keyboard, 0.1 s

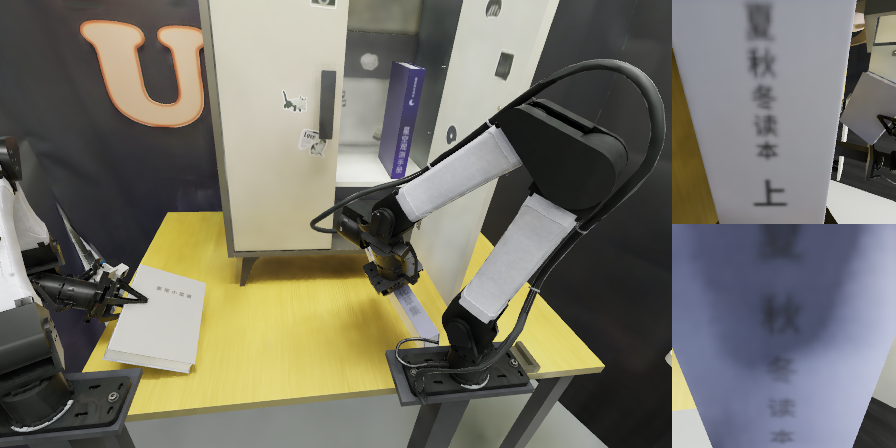R 162 479 555, 29 85 43, 85 -44 28, 35. L -409 588 564, 83 49 27, 49 -87 8, 35. Camera 683, 4 52 85, 100 -7 0

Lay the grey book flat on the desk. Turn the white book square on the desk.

R> d3 f12 w4 k1 e1 l3 x35 L> x35
